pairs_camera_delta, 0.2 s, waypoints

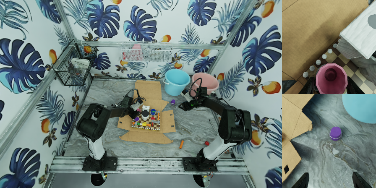R 334 86 932, -40 17 90, 82 -38 43, 69. L -34 144 936, 46 21 86, 64 59 -48, 49. Camera 854, 3 -64 -76

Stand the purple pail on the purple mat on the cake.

R: position x=-10 y=-16 z=+23 rotation rx=+7.1 ry=-5.3 rz=-1.5 grip=+1 | L: position x=-4 y=-15 z=-23 rotation rx=+1.3 ry=+1.1 rz=-0.4 grip=+1
